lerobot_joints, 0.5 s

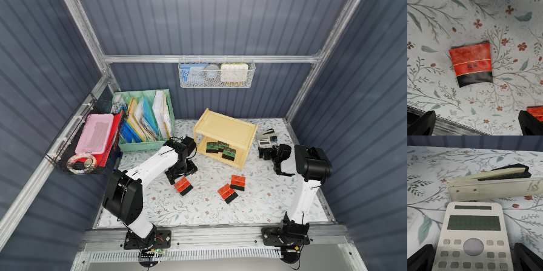R joints -10 123 45 49 -13 -9, 481 -352 17, 89 7 -45, 9 -100 2, 88. L joints -31 95 73 -70 0 -61, 243 155 121, -1 0 -100, 50 -86 0, 87. Camera -122 59 881, 64 -1 -77, -2 -100 0
{"right_j1.pos": -10.4, "right_j2.pos": 122.9, "right_j3.pos": 45.2, "right_j4.pos": 49.3, "right_j5.pos": -13.3, "right_j6.pos": -9.2, "right_grip.pos": 99, "left_j1.pos": -31.2, "left_j2.pos": 94.6, "left_j3.pos": 73.2, "left_j4.pos": -69.9, "left_j5.pos": -0.4, "left_j6.pos": -60.7, "left_grip.pos": 99}

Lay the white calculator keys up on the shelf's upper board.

{"right_j1.pos": -10.2, "right_j2.pos": 123.5, "right_j3.pos": 44.6, "right_j4.pos": 48.2, "right_j5.pos": -12.9, "right_j6.pos": -8.3, "right_grip.pos": 80, "left_j1.pos": -31.2, "left_j2.pos": 94.6, "left_j3.pos": 73.2, "left_j4.pos": -69.9, "left_j5.pos": -0.4, "left_j6.pos": -60.7, "left_grip.pos": 100}
